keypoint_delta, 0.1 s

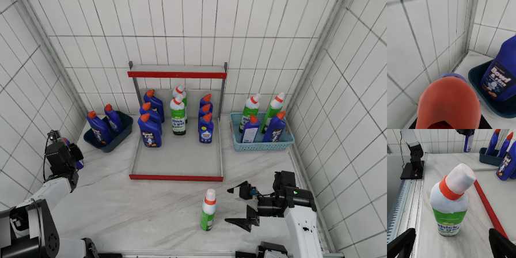R 117 687 257, -90 40 19, 19 -5 98, 91. L -527 718 509, -48 35 80, 86 0 52, 39. Camera 900, 0 76 65, 100 0 0

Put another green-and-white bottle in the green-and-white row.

R499497499495486490495495499 L500502500467502480534502520
